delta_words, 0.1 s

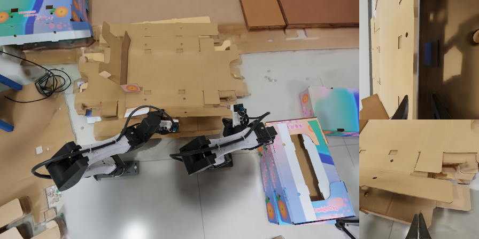R 227 843 325, -36 60 72, 93 22 28, 0. L -56 901 378, 38 54 75, 3 81 -59, 28. Camera 1017, 3 93 36, 100 -3 0

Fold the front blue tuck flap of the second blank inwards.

R right 1 down 25 away 1 tipaway 1 ccw 2 tipright 2 L right 1 away 1 tipaway 0 open 1
